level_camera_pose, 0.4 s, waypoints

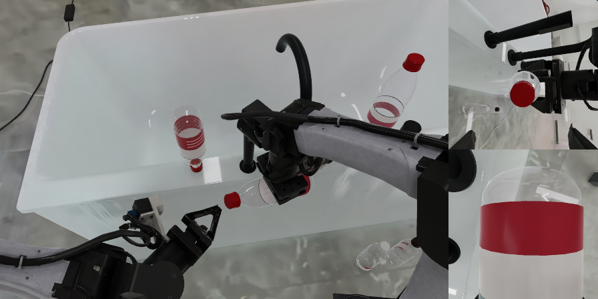R 97 636 326, 4 100 7, 41 5 -91, 57. L -52 565 221, 56 31 77, 40 -91 8, 74. Camera 1285, -3 83 56, 100 4 0
R524659331504600507541505409057 L487641305556531577540409508074

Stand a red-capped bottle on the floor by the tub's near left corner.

R522659331502600508543506410047 L498647317557531576539408508074
